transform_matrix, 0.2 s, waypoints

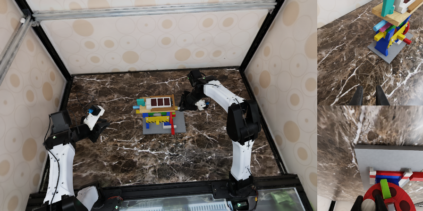R 403 -110 85, 4 45 -89, -100 2 -4, 15. L 278 253 201, 57 -63 -53, -74 -67 0, 19. Camera -113 46 927, 54 -4 -84, -7 -100 0
right matrix: -0.006 -0.999 0.043 0.403 -0.894 0.025 0.448 -0.110 -0.449 -0.036 -0.893 0.085; gripper: 0.015
left matrix: 0.355 -0.740 0.571 0.278 -0.387 -0.672 -0.631 0.253 0.851 0.003 -0.525 0.201; gripper: 0.019

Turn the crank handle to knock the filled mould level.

right matrix: -0.021 -1.000 0.016 0.397 -0.904 0.026 0.427 -0.116 -0.427 -0.005 -0.904 0.062; gripper: 0.013
left matrix: 0.351 -0.741 0.573 0.279 -0.383 -0.672 -0.634 0.252 0.854 0.003 -0.520 0.202
